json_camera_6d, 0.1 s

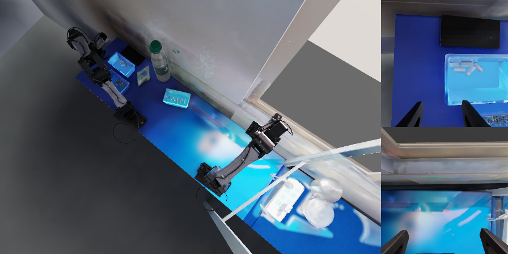R 335 28 1070, 28 -15 95, 81 57 -15, 92. L -517 -436 1388, 34 -7 94, 79 57 -24, 51. Camera 1348, 0 -24 -97
{"right": {"position": [0.335, 0.028, 1.070], "rotation": [0.521, -0.806, -0.281, 0.807, 0.572, -0.146], "gripper": 0.092}, "left": {"position": [-0.517, -0.436, 1.388], "rotation": [0.514, -0.820, -0.250, 0.788, 0.567, -0.239], "gripper": 0.051}}

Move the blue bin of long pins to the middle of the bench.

{"right": {"position": [0.335, 0.028, 1.070], "rotation": [0.520, -0.806, -0.281, 0.807, 0.572, -0.146], "gripper": 0.092}, "left": {"position": [-0.509, -0.433, 1.390], "rotation": [0.498, -0.824, -0.271, 0.777, 0.563, -0.283], "gripper": 0.050}}
